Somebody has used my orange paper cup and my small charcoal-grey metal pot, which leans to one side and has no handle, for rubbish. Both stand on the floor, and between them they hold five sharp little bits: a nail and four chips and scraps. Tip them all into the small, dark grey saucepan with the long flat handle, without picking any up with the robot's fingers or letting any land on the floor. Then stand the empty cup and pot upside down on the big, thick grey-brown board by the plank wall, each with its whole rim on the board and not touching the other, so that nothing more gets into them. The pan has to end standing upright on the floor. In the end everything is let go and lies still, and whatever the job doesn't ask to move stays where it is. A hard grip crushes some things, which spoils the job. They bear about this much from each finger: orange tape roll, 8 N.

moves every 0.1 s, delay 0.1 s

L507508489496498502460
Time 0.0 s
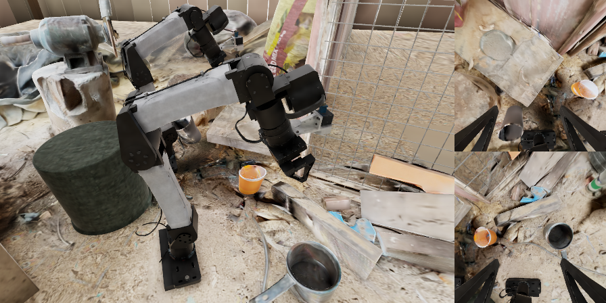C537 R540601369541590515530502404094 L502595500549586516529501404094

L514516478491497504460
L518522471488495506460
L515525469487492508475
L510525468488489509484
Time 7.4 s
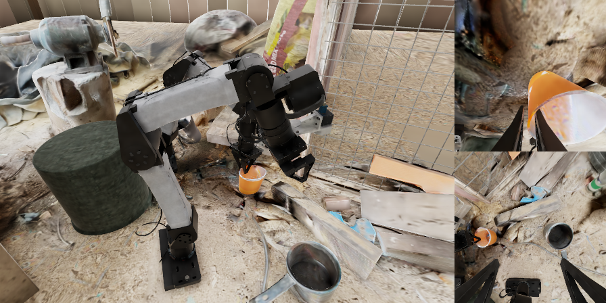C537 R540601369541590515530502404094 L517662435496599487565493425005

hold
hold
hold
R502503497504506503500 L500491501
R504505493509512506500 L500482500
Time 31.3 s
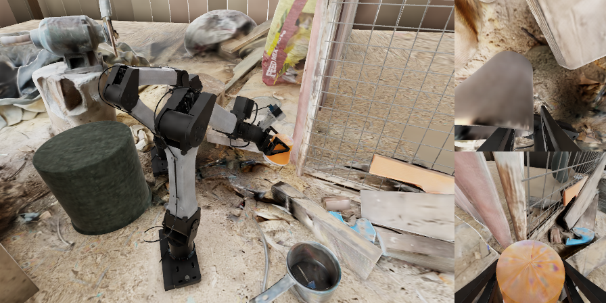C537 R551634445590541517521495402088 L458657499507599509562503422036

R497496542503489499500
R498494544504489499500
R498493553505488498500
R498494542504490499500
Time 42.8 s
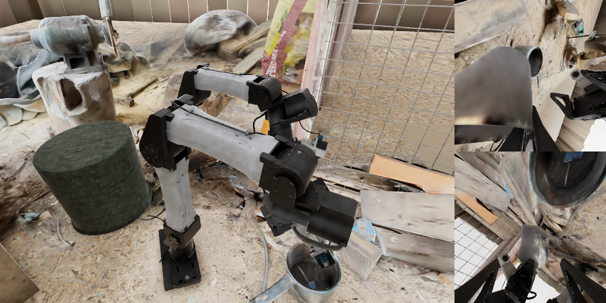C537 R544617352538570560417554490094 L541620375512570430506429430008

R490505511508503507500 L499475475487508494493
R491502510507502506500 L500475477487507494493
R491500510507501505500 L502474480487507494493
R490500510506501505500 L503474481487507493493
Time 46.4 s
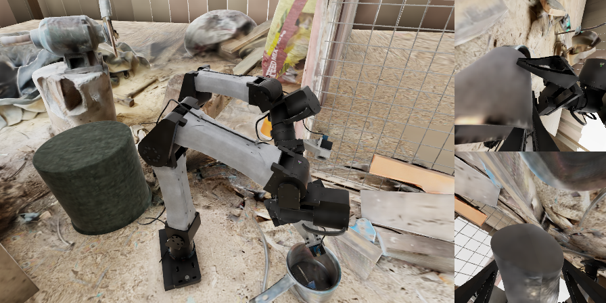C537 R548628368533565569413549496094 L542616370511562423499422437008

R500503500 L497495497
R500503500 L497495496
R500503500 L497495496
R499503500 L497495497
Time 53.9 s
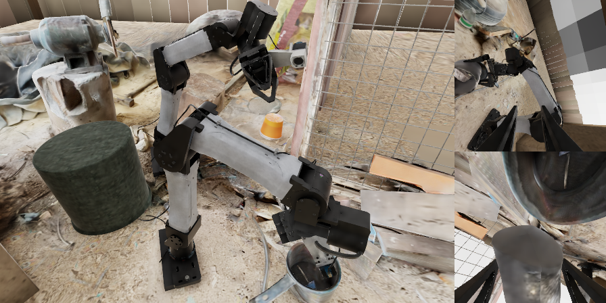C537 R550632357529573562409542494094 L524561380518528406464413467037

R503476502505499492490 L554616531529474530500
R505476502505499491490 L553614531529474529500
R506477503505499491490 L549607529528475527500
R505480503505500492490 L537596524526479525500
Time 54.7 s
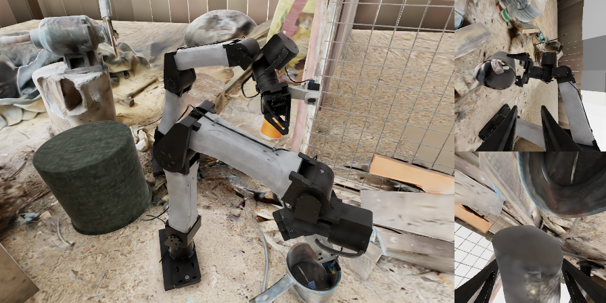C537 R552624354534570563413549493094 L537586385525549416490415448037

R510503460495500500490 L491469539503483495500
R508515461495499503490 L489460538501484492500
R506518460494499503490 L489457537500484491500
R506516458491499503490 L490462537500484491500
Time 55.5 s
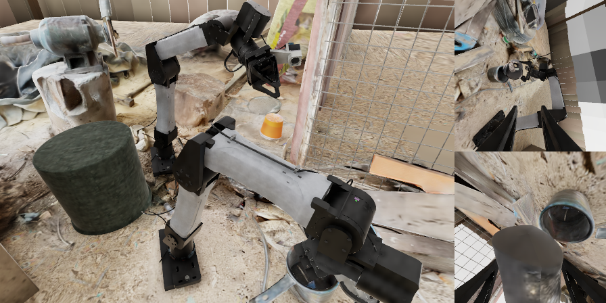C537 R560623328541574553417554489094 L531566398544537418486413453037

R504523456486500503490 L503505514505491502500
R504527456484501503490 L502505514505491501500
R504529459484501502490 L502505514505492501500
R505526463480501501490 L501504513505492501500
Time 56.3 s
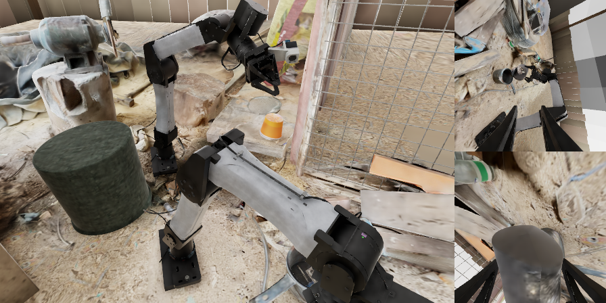C537 R560633312543585531417550477094 L532567401549541423491415449037

R502488497473504495490
R503490495474505495490 L500497499
R502495493475506496490 L500497499
R501499493475507496490 L500497499
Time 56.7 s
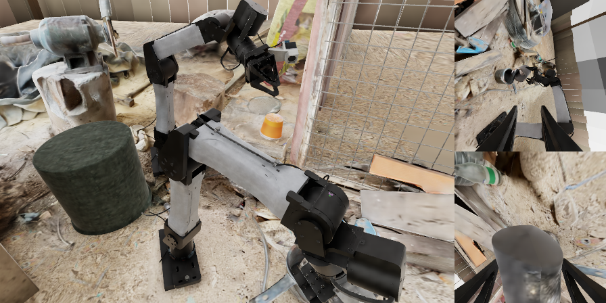C537 R558629316547587515420549466094 L532568402549542424492415448037

R502497493475507495490 L500498499
R504493493474508494490
R505489492474508493490
R506488491473509492490
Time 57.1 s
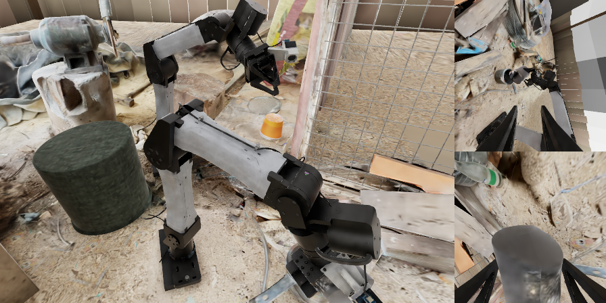C537 R556629321548588501421544458094 L532567402549542424491415448037

R506487490473509491490
R506487490473510491490
R506485490473510490490
R507484490473511489490
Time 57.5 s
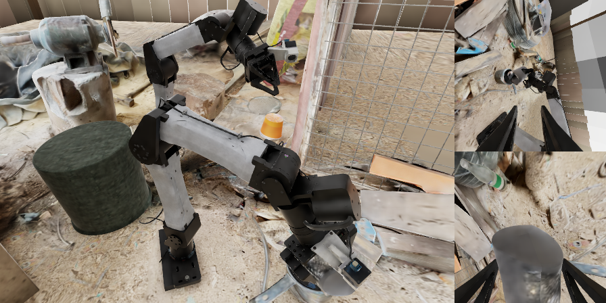C537 R554629326551585487422539450094 L532567402549542424491415448037

R507483489473511488490
R507482488473512488490
R507481488472512487490
R507480487472513486490
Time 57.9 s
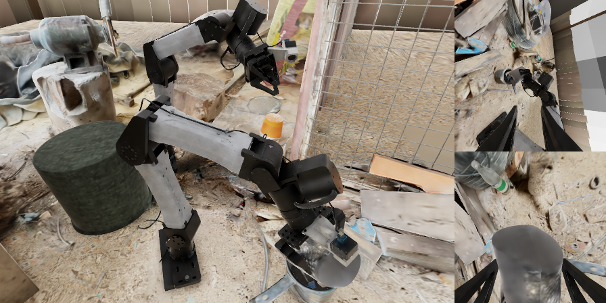C537 R553629331553580473424531443094 L532567402549541423491415448037

R507479487471513485490
R507477487470514483490
R507476488468514482490
R506475490466515481490
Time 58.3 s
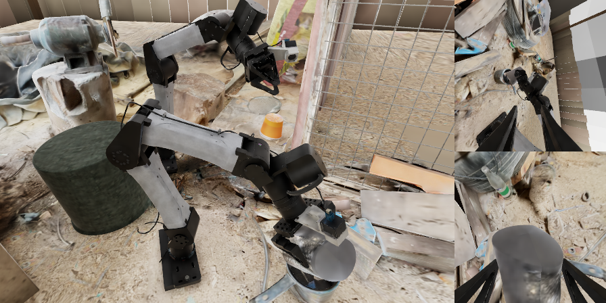C537 R552629334557570458426522437094 L532567402549541423491415448037

R504476493466514481490
R504478490473514483490
R502481492476513484490
R501482493478513484490
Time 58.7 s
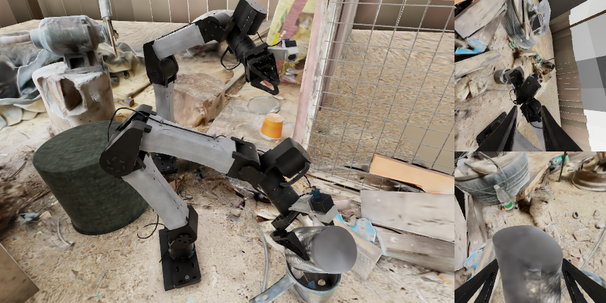C537 R553628336562554443427513433094 L532567402549541423491415448037

R500482495478512484490
R499483494482512486490
R499484495484512486490
R498486496484512486490
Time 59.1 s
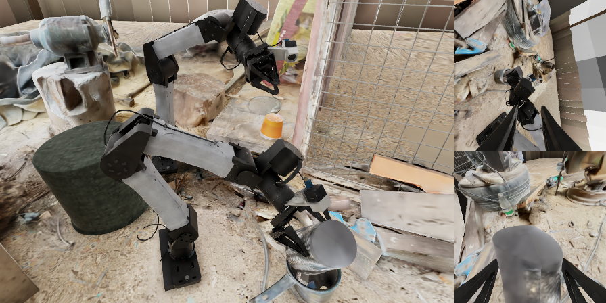C537 R553627338564542435427506432094 L532567402549541423491415448037

R497488497484512485490
R497489497485511486490
R497489496489510487490
R496489495492510489490
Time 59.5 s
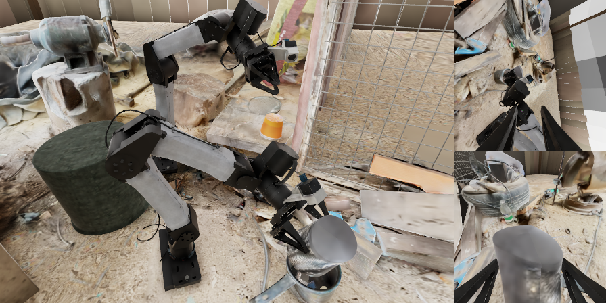C537 R553627339564530430426501433094 L532567402549541423491415448037

R496490494495509490490
R495490494496509490490
R495491494497509490490
R494491494497509490490
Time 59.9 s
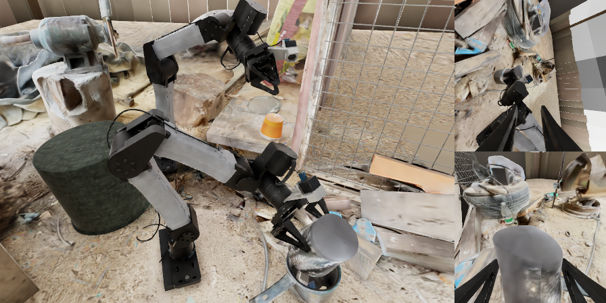C537 R553627340565528429426501433094 L532567402549541423491415448037

R494491493498509491490
R495491493498508492490
R496490493499508493490
R496490494499507494490
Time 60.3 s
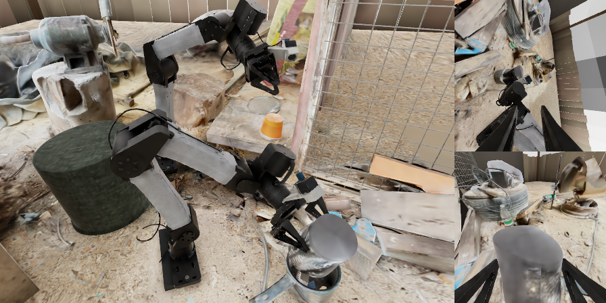C537 R553627339563525427424502435094 L532567402549541423491415448037

R496491494499506495490
R497492496499504496490
R499495498
R499498499
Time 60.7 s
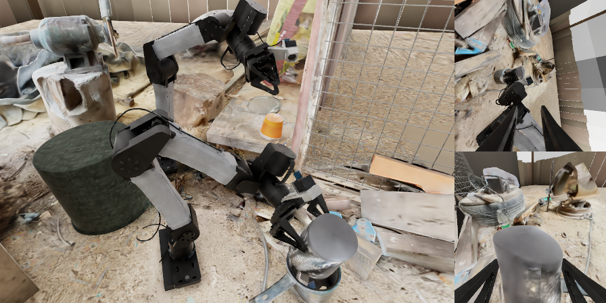C537 R552625338561521423421505439094 L532567402549541423491415448037

hold
hold
hold
R501486505500498500490
R502472509499496500490
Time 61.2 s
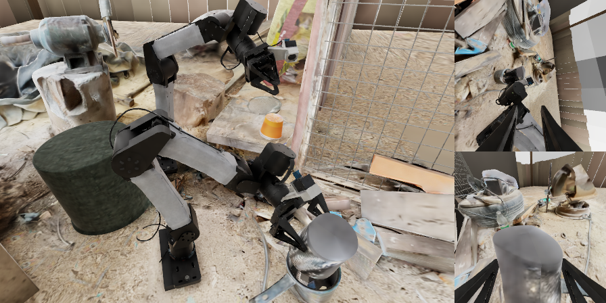C537 R552624338560521423421505439094 L532567402549541423491415448037

R504466522499492499490
R507463532498488496490
R506471538497486498490
R505482540496486499490
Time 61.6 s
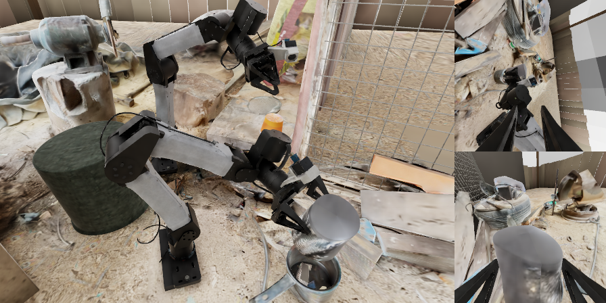C537 R554616347570518431429508430094 L532567402549541423491415448037

R504485542496485498490
R504484543497485497490
R502486543498485496490
R500490543499485496490
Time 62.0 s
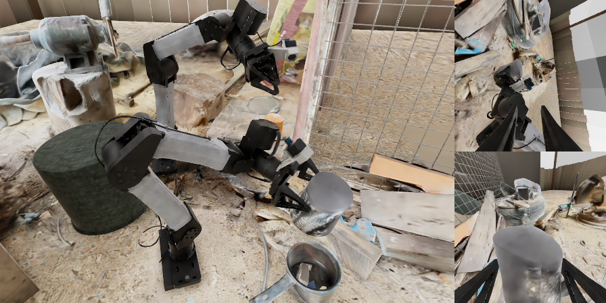C537 R555613362581515443442506419094 L532567402549541423491415448037

R500493543500485496490
R498498543500484497490
R497503544499484499490
R496507545498483500490
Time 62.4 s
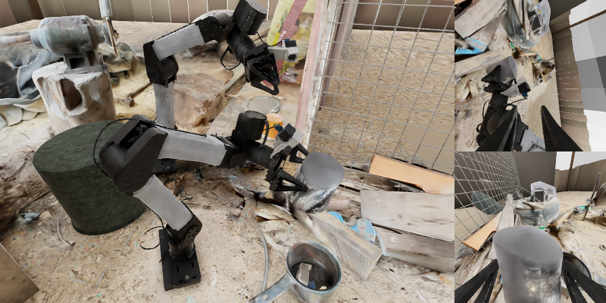C537 R553611376590512458456510411094 L532567402549541423491415448037

R495509546498483500490
R494510546499482500490
R493509547499482500490
R492509548500481500490
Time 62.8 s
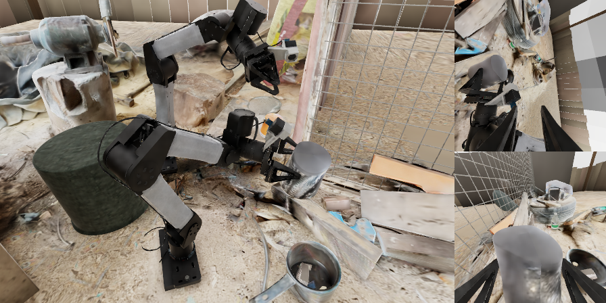C537 R551614390595511472471510405094 L532567402549541423491415448037

R491509549500481500490
R490510549500480500490
R488511549499480500490
R487511549500480500490
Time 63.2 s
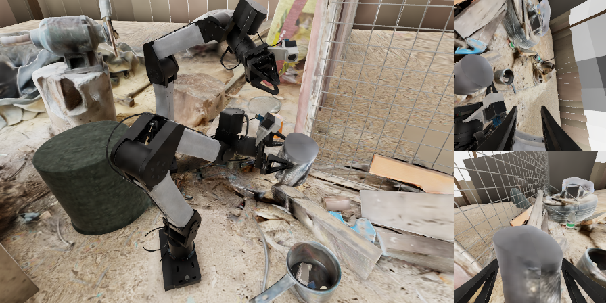C537 R547616404599511489488511401094 L532567402549541423491415448037

R486510549500480500490
R485509549500480500490
R483509549500480500490
R482508550500480500490
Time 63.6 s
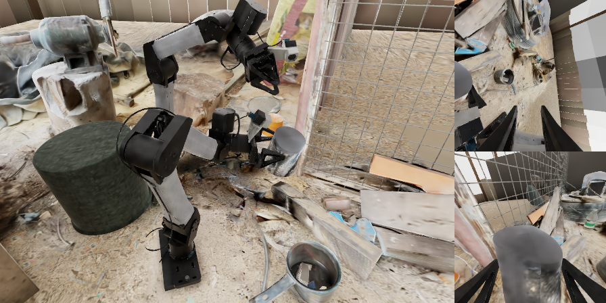C537 R541619418599511506505510401094 L532567402549541423491415448037

R481507550500481500490
R481505550501481499490
R481502551502481499490
R481498552503481498490
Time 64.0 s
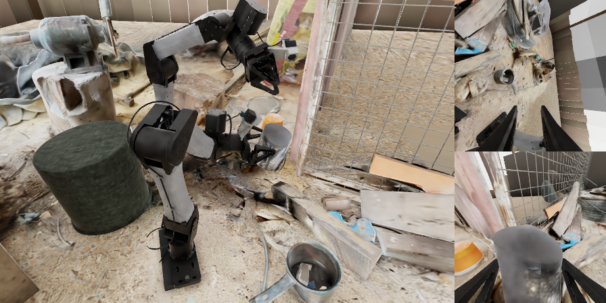C537 R535625430597513521521508402094 L532567402549541423491415448037

R480495554504481498490
R479494554504481498490
R479494554504481498490
R478495553503482497490
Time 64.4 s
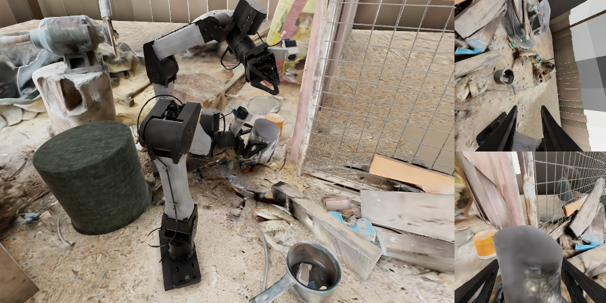C537 R528627444592512536535508407094 L532567402549541423491415448037

R478495553503482497490
R477495554503482497490
R477493554504483496490
R477492554504483496490
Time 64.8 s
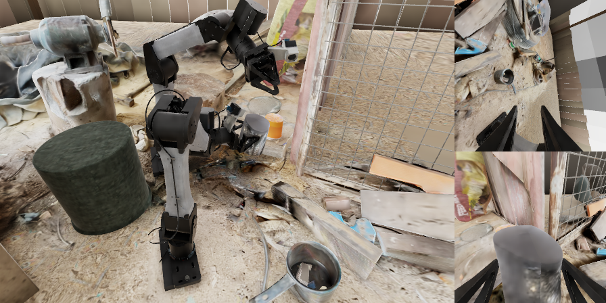C537 R522629457587511548547507412094 L532567402549541423491415448037

R477492554504483495490
R478492554504484494490
R478492554504484494490
R479492555504485493490
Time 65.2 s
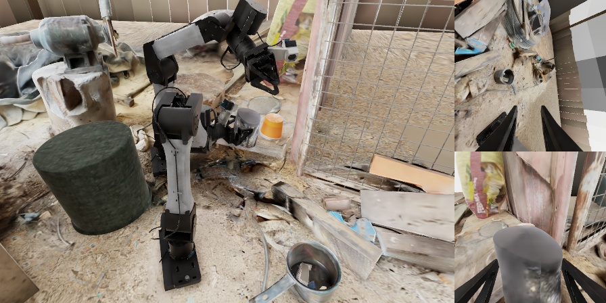C537 R516631471581508558557506418094 L532567402549541423491415448037

R480490555504485492490
R480489555505485491490
R482490554505486489490
R483489554505487488490
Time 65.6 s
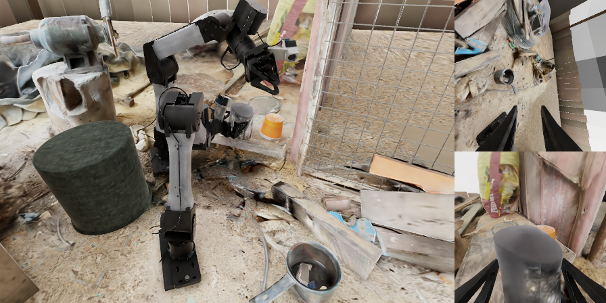C537 R512632486576503565565503424094 L532567402549541423491415448037

R485489552505488487490
R488489548506489486490
R491489542506491486490
R492489536506492487490
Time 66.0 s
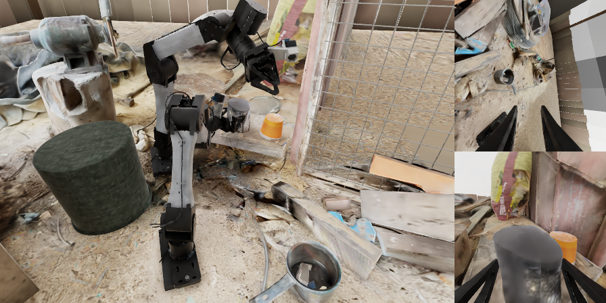C537 R510634499573495569569497427094 L532567402549541423491415448037

R493487526505493490490
R494490518505493492490
R494492514505494493490
R495496513505494494490
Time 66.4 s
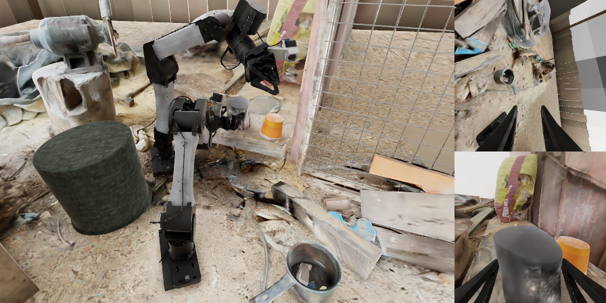C537 R510635504572490569569494428094 L532567402549541423491415448037

R495499513504494494490
R495500511504494495490
R495498510504494496490
R495496509505494496490
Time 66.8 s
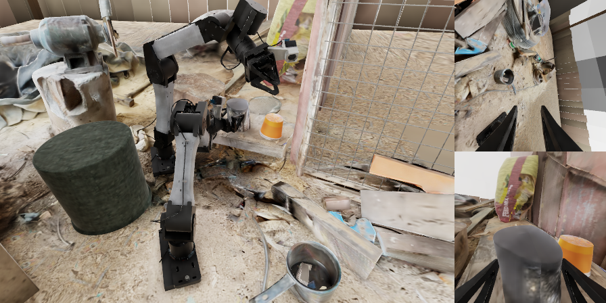C537 R510638505572488569569493428094 L532567402549541423491415448037

R495498509504494496490
R495497509503493496490
R495497509502493497490
R495496509501494497490
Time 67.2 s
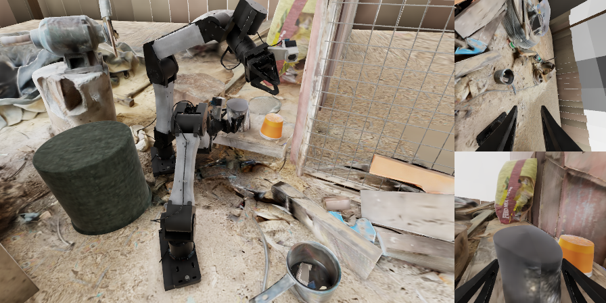C537 R510638505571486569569494427094 L532567402549541423491415448037

R494496509501494497490
R495496508501494497490
R495496509501494497490
R495497508501494497490
R496497506501495498490
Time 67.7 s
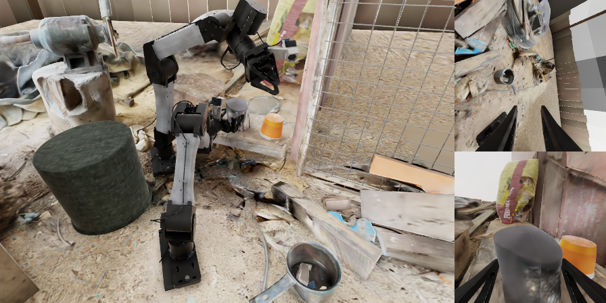C537 R509638506569486571571493429094 L532567402549541423491415448037

R497497504501496498490
R498497502
R499497500
R501498499
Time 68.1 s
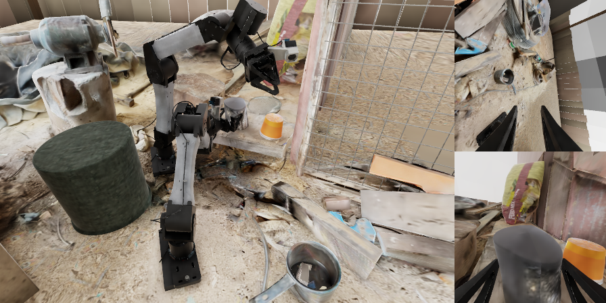C537 R508638508566484574573492433094 L532567402549541423491415448037

R501498499
R502499499
hold
hold
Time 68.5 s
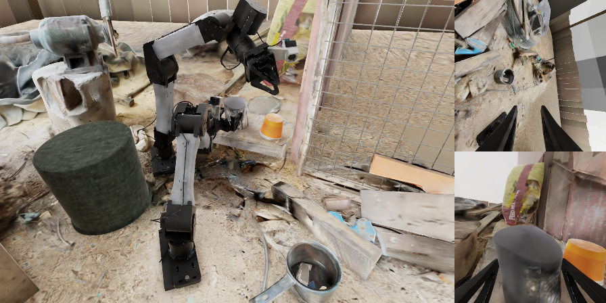C537 R508637508566484573573492432094 L532567402549541423491415448037

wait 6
R501502499
R501505499
R501506499
R501506499
R501504500
R501504500
